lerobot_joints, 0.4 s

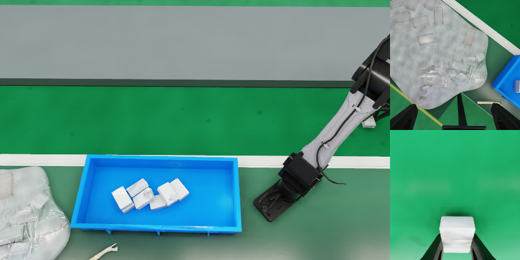R joints -85 120 89 -64 7 -47, 15 -676 21, -11 10 -99, -61 -79 -2, 34. L joints 12 77 98 -85 6 10, 275 354 295, 44 0 -90, 1 -100 0, 92. Camera -88 72 800, 42 -32 -85, -60 -80 0
{"right_j1.pos": -85.2, "right_j2.pos": 119.9, "right_j3.pos": 88.5, "right_j4.pos": -64.4, "right_j5.pos": 6.5, "right_j6.pos": -47.4, "right_grip.pos": 37, "left_j1.pos": 12.3, "left_j2.pos": 77.3, "left_j3.pos": 98.4, "left_j4.pos": -84.8, "left_j5.pos": 6.0, "left_j6.pos": 10.3, "left_grip.pos": 100}

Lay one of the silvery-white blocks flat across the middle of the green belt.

{"right_j1.pos": -85.1, "right_j2.pos": 119.5, "right_j3.pos": 89.1, "right_j4.pos": -65.3, "right_j5.pos": 6.6, "right_j6.pos": -47.8, "right_grip.pos": 57, "left_j1.pos": 12.3, "left_j2.pos": 77.3, "left_j3.pos": 98.4, "left_j4.pos": -84.8, "left_j5.pos": 6.0, "left_j6.pos": 10.3, "left_grip.pos": 100}
